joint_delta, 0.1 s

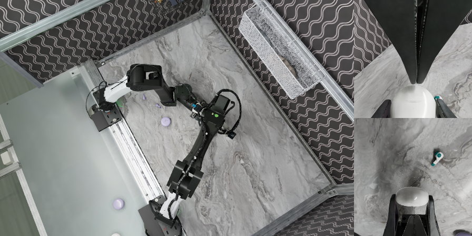R joints 34 119 105 -58 0 102, 392 -44 123, 24 17 -95, -90 -34 -29, 0. L joints -28 131 55 72 41 19, 403 -27 80, 37 -93 -8, -90 -33 -28, 49. Camera 84 -261 1238, 15 26 -95, 87 -50 0

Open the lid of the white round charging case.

R491513503507482491500 L500500500500500500457
